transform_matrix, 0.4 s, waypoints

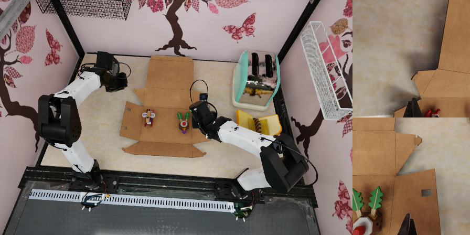R 305 -140 98, 71 3 -71, 10 -99 7, 0. L 432 233 126, 49 -25 -83, 11 -93 35, 0. Camera -184 -35 915, 50 1 -87, 6 -100 2
right matrix: 0.700 0.103 0.707 0.305 0.120 -0.992 0.026 -0.140 0.704 0.066 -0.707 0.098; gripper: 0.000
left matrix: 0.865 0.111 0.488 0.432 0.263 -0.931 -0.254 0.233 0.426 0.348 -0.835 0.126; gripper: 0.000

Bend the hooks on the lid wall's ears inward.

right matrix: 0.759 0.126 0.639 0.363 -0.012 -0.978 0.207 -0.148 0.651 -0.165 -0.741 0.104
left matrix: 0.866 0.002 0.500 0.448 0.204 -0.915 -0.349 0.237 0.456 0.404 -0.793 0.083
